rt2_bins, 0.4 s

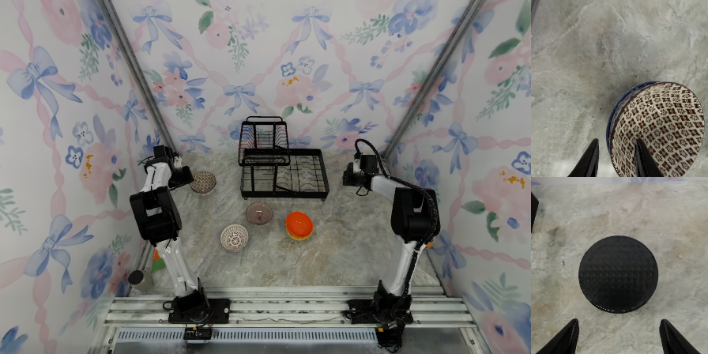R 541 -327 63, 66 -3 -75, -4 -100 0, 70. L 496 432 98, 46 -15 -87, 24 -93 28, 28. Camera -119 83 882, 63 0 -78, 0 -100 0

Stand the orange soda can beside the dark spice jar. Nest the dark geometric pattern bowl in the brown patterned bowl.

0 61 100 172 128 126 102 44 60 83 123 133 129 99 165
